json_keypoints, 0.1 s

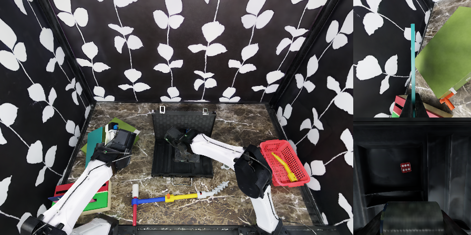R 322 -9 67, 28 -8 -96, -7 -100 6, 65. L 279 356 219, 52 69 -50, 31 -70 -65, 4. Camera -114 51 893, 64 -1 -77, 0 -100 1
{"right": {"points": [288.0, 0.2, 182.2, 324.6, 32.9, 64.8, 318.8, -51.5, 70.1]}, "left": {"points": [216.2, 273.3, 278.8, 282.3, 348.1, 211.2, 275.0, 364.6, 226.4]}}

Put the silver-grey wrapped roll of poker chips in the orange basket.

{"right": {"points": [287.1, -40.4, 240.1, 329.0, -26.2, 126.4, 319.5, -69.0, 126.0]}, "left": {"points": [210.9, 285.6, 291.6, 270.1, 364.4, 222.4, 261.3, 378.3, 233.6]}}
